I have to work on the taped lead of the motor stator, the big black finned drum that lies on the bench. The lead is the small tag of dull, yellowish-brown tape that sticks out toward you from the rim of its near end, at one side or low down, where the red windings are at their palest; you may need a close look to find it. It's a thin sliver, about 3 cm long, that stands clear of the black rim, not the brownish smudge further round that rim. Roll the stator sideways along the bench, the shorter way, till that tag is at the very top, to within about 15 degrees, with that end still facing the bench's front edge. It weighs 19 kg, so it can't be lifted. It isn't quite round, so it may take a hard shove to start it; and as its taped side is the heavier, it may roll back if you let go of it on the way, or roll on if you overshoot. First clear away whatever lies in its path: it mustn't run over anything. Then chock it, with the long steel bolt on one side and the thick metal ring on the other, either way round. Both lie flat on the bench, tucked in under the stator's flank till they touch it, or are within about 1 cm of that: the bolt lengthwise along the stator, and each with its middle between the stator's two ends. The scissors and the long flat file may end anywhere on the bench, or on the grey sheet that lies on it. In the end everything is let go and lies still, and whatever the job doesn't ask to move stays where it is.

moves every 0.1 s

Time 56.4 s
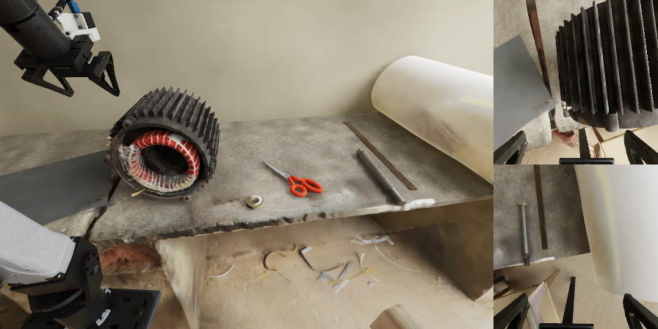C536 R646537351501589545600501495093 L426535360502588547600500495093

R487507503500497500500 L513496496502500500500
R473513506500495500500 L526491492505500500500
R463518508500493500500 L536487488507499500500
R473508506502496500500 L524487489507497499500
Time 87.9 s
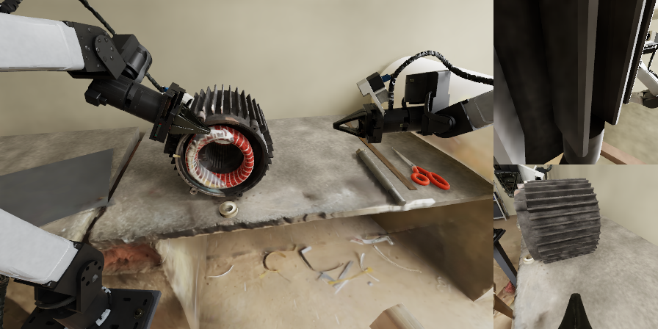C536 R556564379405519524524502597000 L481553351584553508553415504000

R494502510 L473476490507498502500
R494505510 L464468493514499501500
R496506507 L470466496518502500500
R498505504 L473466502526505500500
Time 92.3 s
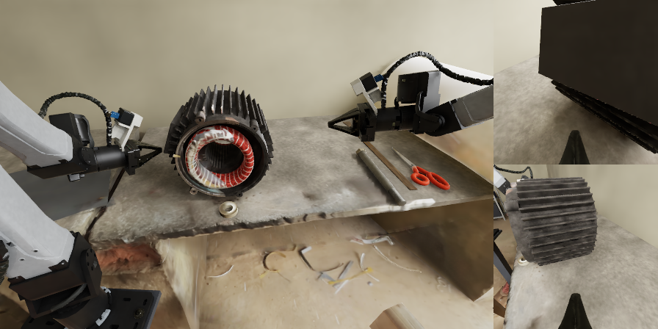C536 R554565382405519524524502597000 L441579378570526566569500427000

L500502500
L500503500
L500503500
L500503500
L500503500
L500503500
L500503500
L499502500
L499502500
L506507503500502498500
L512510507501504496500
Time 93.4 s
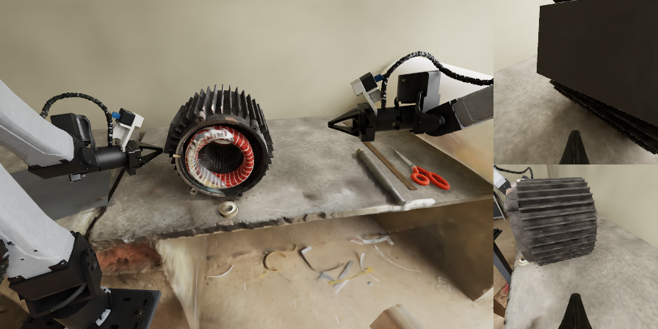C536 R554565382405519524524502597000 L442580379571527565568499427000

L516510508502504496500
L517505507504504496500
L515496505505502497500
L514495502503500498500
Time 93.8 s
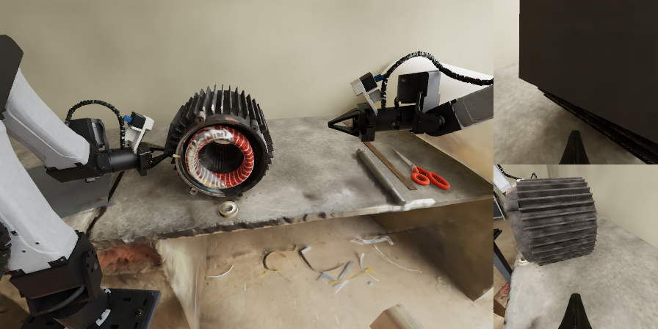C536 R554565382405519524524502597000 L448582381575523562564498423000

L515491497504503498500
L517489494505506498500
L521484492507509498500
L527479489509513498500
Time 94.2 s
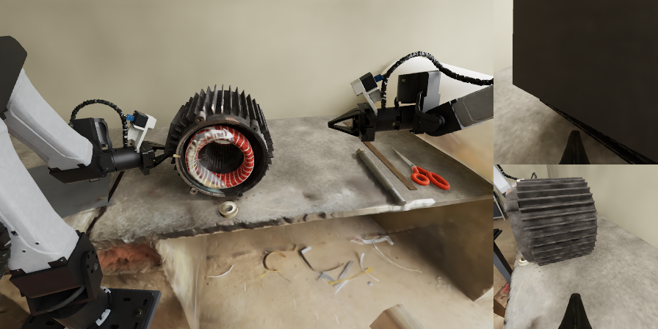C536 R554565382405519524524502597000 L449582381575522562564497423000

L535473485512518497500
L544466481515523497500
L545465481515524497500
L546464480516525497500
L545465481514523497500
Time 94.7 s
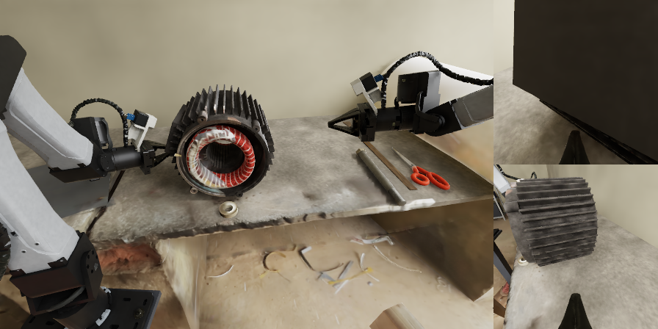C536 R554565382405519524524502597000 L450581381576522562564498423000

L542467483511521497500
L543468484508520497500
L541470485504518497500
L538474486500516498500
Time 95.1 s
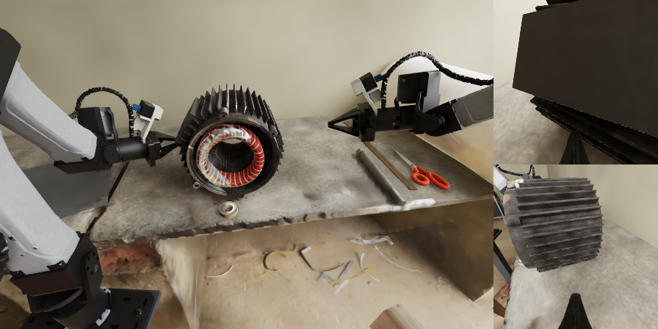C536 R554565382405519524524502597000 L457574382580519557558504418000

L532481486495512498500
L528486487493509499500
L522490491492505500500
L521491495492504501500
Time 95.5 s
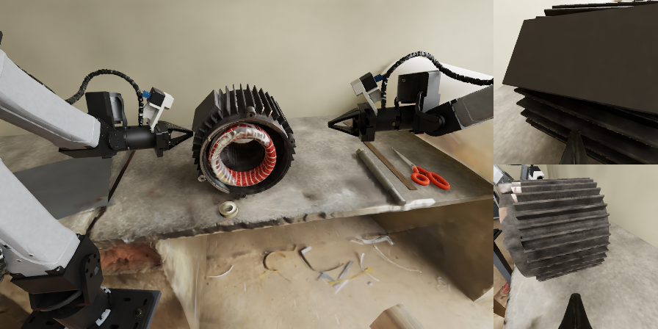C536 R554565382405519524524502597000 L465568380585520548549501413000

L522491497492503502500
L523489499493502503500
L526489499494502503500
L532487500495503504500
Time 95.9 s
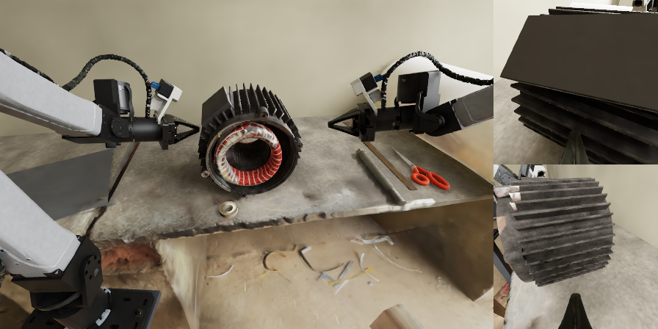C536 R554565382405519524524502597000 L470565380585526546548496412000

L536486500496505504500
L538488501496505504500
L534493500494504504500
L530498501492502505500
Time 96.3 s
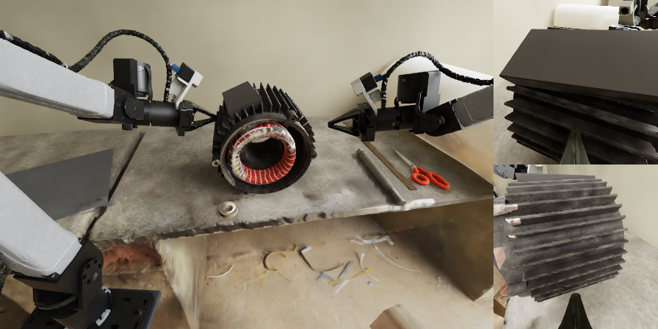C536 R554565382405519524524502597000 L483558380588528539541498409000

L526501503491501506500
L525500506492500506500
L525499507493500506500
L526501507493499506500
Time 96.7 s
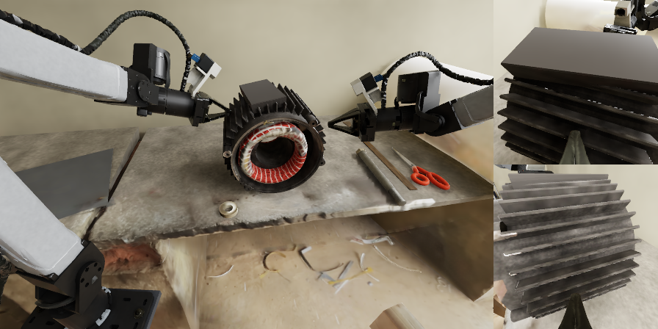C536 R554565382405519524524502597000 L491554382588534534537496407000

L529502506494500506500
L530504505494501506500
L526507505493500507500
L522511505493499507500
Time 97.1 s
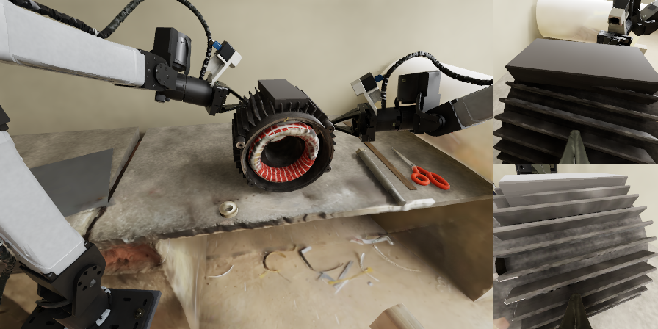C536 R555566383405520524525503597000 L502550383588537530533497406000

L519513505493498507500
R495498497 L517515506493498507500
R491497494503498501500 L516516505493498507500
R491497494503498501500 L515517503494499505500
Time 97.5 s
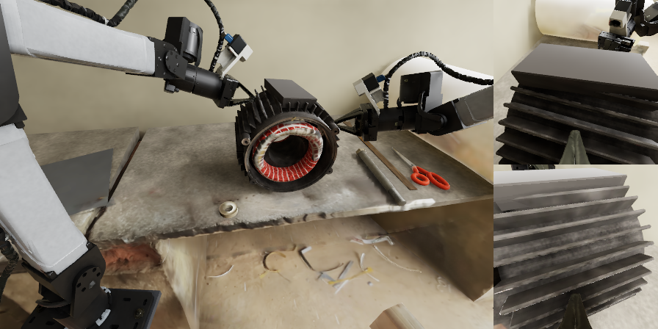C536 R556566384405520526527503596000 L506548385586541530534497406000

R492497494502498501500 L512514501496500504500
R492497494502498501500 L500500500500500500500
R493498495 L500500500
R493498495
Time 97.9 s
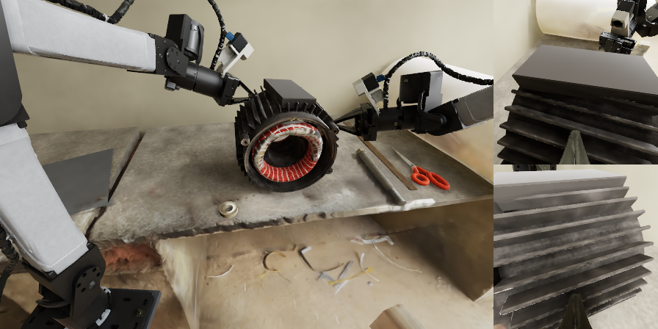C536 R556566384405520526527503596000 L506547385586542530535496406000

R493498495
R508494495 L491491497
R522490496 L481480495
R530488495 L477474493
R535490495496503497514 L472476487496496497500
R538494497491509493507 L472482480491491495500
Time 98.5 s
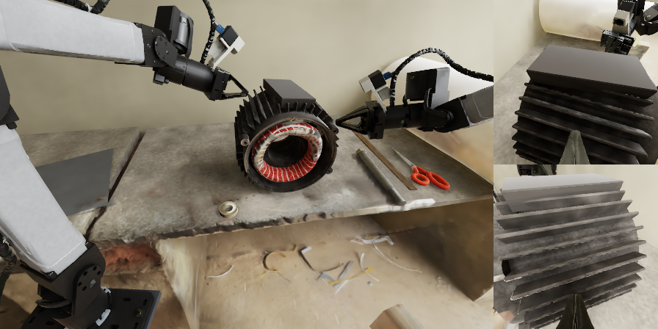C536 R560564383405520525526503597006 L500543384585542531537494407000

R535500497487513489506 L475497470486488494500
R533509498483516486500 L477511466481485493500
R534515500481518484507 L482518469479483493500
R535517503480519483506 L485515476480481492500
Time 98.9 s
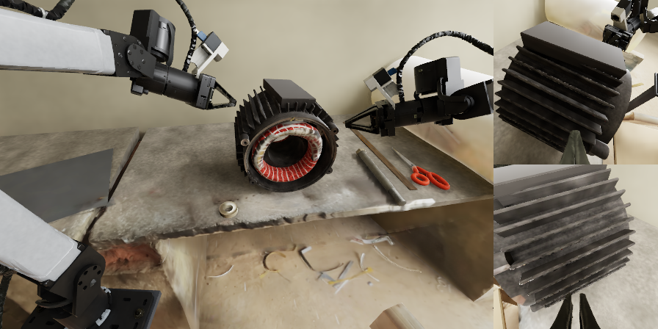C536 R565566381411535530537513592011 L494547372584544533547475415000

R536513504481520483508 L489512478481479492500
R537510503482520484505 L492511476482479492500
R538509502482521484508 L493512474482479492500
R538509501481521484505 L492512475482478492500
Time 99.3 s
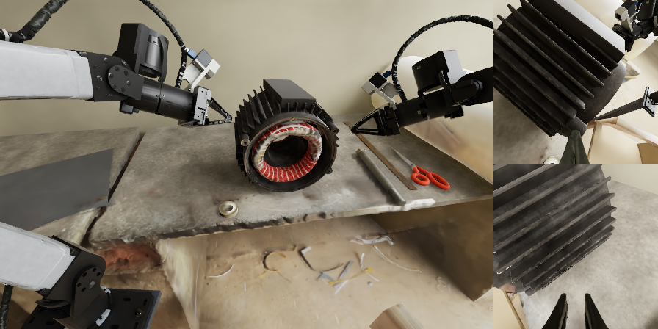C536 R571570382424554536553520582020 L492552361580546538558456431000

R538509500481522484508 L491514478482478492500
R537509499480521484505 L490516479482477492500
R538510498480522484508 L490519482481477493500
R537511497480521484505 L489521483481477493500
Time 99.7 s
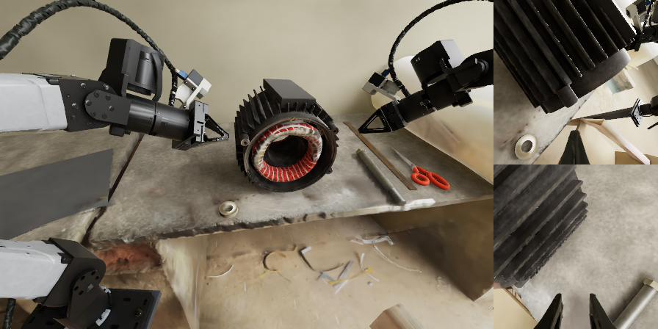C536 R578571383439569539569523569029 L491557352576549542565441452000

R537516495478521484508 L489523486481477493500
R536521494477521483505 L487527486480477493500
R535524492476521483508 L486530488480476493500
R536523490476521483505 L486531489480476493500
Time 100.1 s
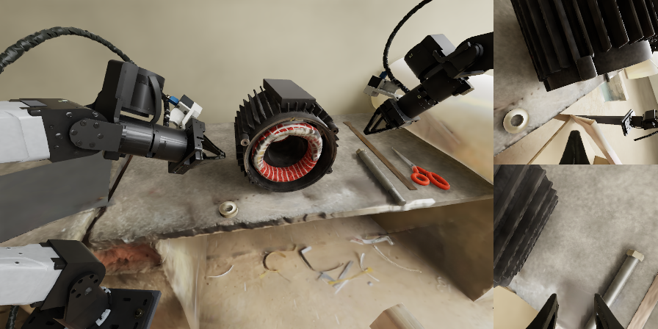C536 R584574384456583535583522552038 L489565345571554545568430477000

R536521490476521483508 L486534492480477493500
R536519489477521483505 L485534495481477493500
R533519488477521482508 L485536498481477493500
R532518486477521482505 L486534499482477492500
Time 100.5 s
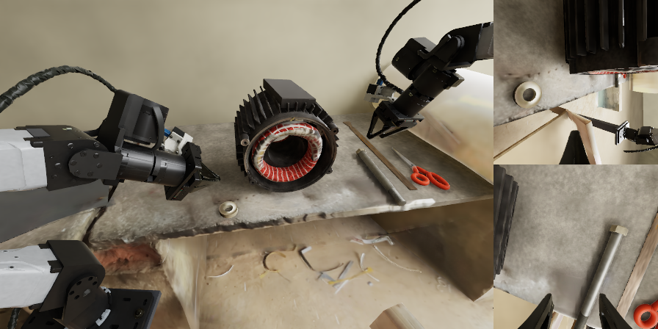C536 R589578385473593526593517534048 L485577341565561545566425506000

R530520486476521482500 L487533500483477492500
R531523485476521482500 L488533500483478492500
R528524483477520483500 L490531502485480492500
R525522482478519484500 L491529503488482493500
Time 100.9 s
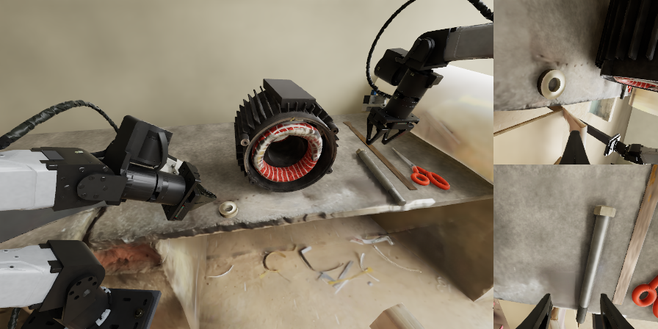C536 R592584385489599512598509516049 L482588339561566544558425531000

R522517482481516486500 L492524504491485494500
R520509484486512489500 L494519506495489495500
R520504484490508492500 L496516508499492497500
R519501486492506494500 L497512509501494498500
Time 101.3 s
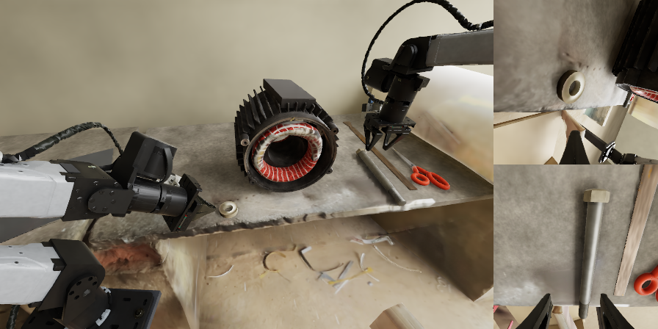C536 R593587384496600504600503507049 L481595338559568543554427542000

R517500489494505495500 L497510508502495498500
R516500491495504496500 L497508508503496498500
R516500491495504496500 L496508508503496499500
R514500493496503497500 L496509507502497499500
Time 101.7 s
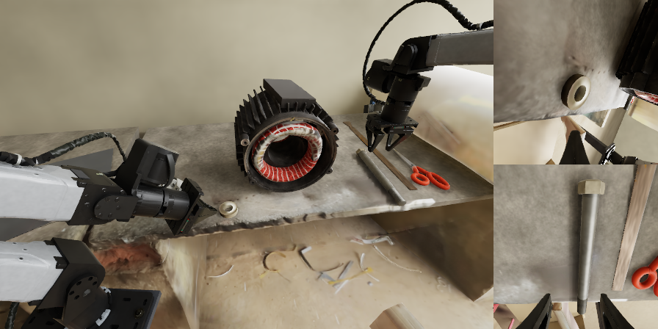C536 R594587382499600501600501506049 L481598339559568544553426542000

R510500494497502498500 L496509507502497499500
R508500497 L495506506502497500500
R506500499 L496503504503497500500
R503500499 L496501504503498500500
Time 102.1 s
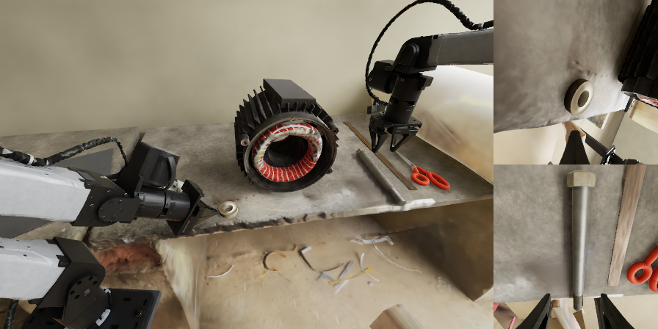C536 R596587381500600499600500504049 L481600340559567545552426543000

L496502503502498500500
L496502502
L495503502
L495503502
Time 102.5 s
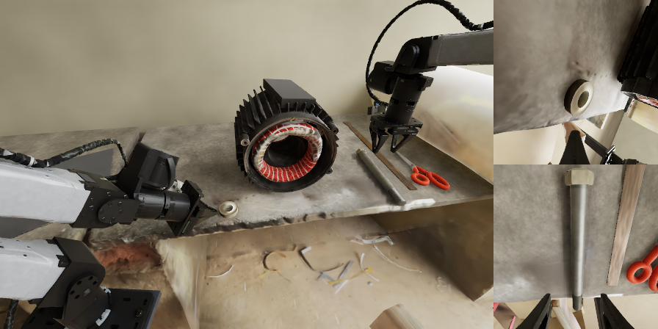C536 R597587381500600498600500504049 L481600340559567545552426543000

L497501502
R499498501 L498499502
R499498501 L499499502
R499498501
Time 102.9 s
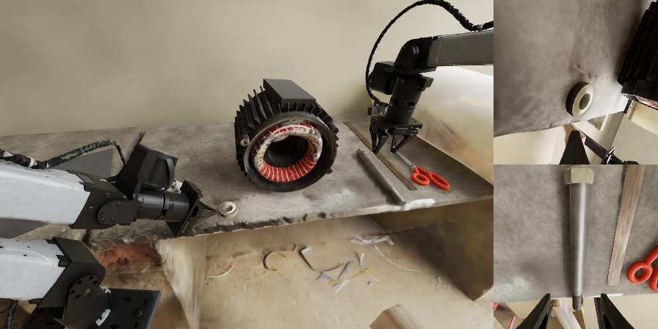C536 R597587381501600498600500504049 L480600340559567546551426543000

R499498501
R499498501
R499498501
R499513502 L499506501
R500525503501501501500 L498511502500501500500
R500531504 L498514502500502500500
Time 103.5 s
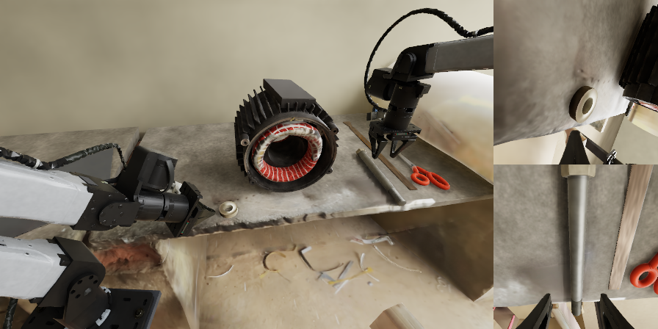C536 R597592379501600496600499504049 L479602341557567547552426543000

R499527507503501501500 L500512501
R498523510504501502500 L504506501501503498500
R498521509503501501500 L505503501502503498500
R499518508 L505502500501503498500
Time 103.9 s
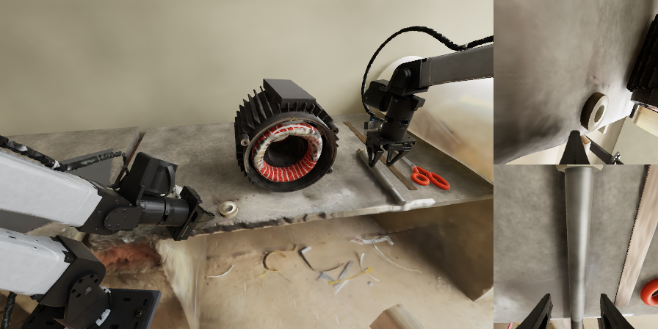C536 R597599380500600498600500504049 L479605342557567547553426542000

R499516507 L504502499
R500517505 L503503499
R500517503 L502505498
R501519502 L502506498
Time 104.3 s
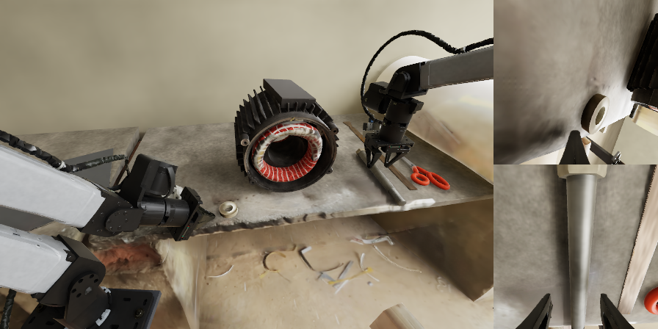C536 R596601381500600500600500504049 L479606342558567547552426541000

R501520501 L503505498
R501521501 L503504498
R501518501 L503503498
R501516501 L503503497
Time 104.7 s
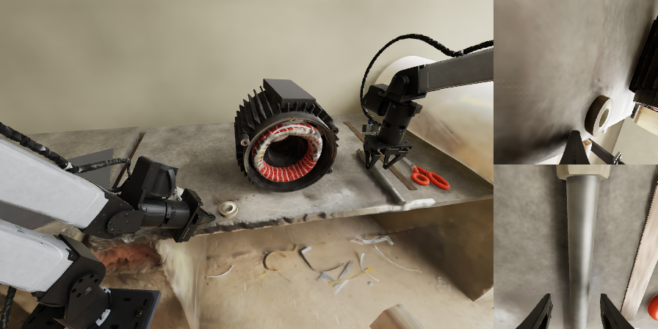C536 R596602381499600501600500504049 L479607342558567547552425541000

R502516500 L503502497
R502516499 L502502497
R502516498497501499460 L502502497
R502516498497501499460 L502502496
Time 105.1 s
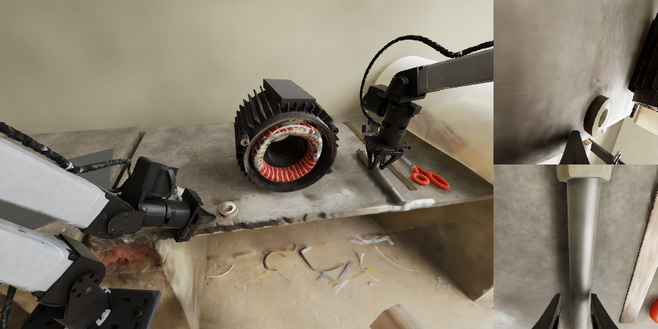C536 R597603382500600501600500504022 L479607342558566547552425541000

R502513498497501499470 L502502497
R498512498498500501486 L501501498
R499515497497500500500 L501501498
R499515496497500500500
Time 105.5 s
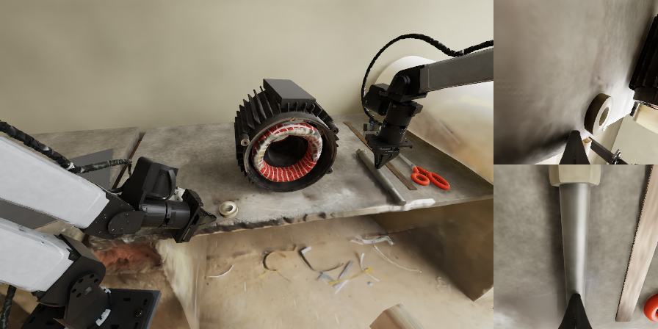C536 R597602382501600502600499503000 L480607342559566546552425541000

R499515497497500500500
R499515497497500500500
R499515496497500500500
R499515496497500500500
R499515497497500500500
R499515497497500500500
R499515496497500500500
R499515497497500500500
R499515496497500500500
R499515496497500500500
R499515496497500500500
R499515497497500500500
R499515496497500500500
R499515497497500500500
R499515497497500500500
R499508496497500500500
R499502496497500500500
R498491496497500500515
R498481496497500500515
R497470497498499501529
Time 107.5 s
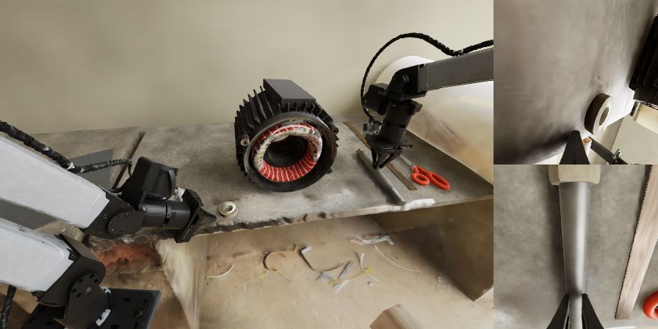C536 R597601382501600501600499503018 L480607342559566546552425541000

R497461497499499501518
R497456496499499501527
R498454495499499500519
R499465493498499500510
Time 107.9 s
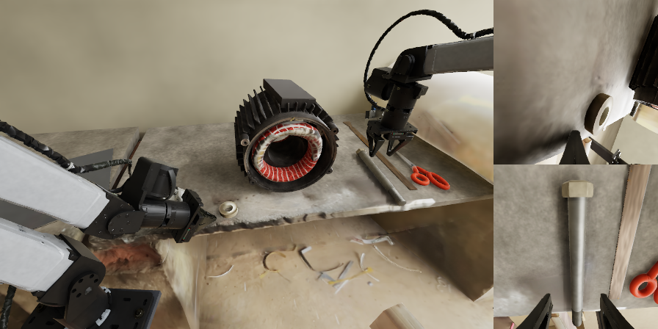C536 R597591384500600502600500503049 L480607342559566546552425541000

R500477492
R501488491
R500490493
R499490497
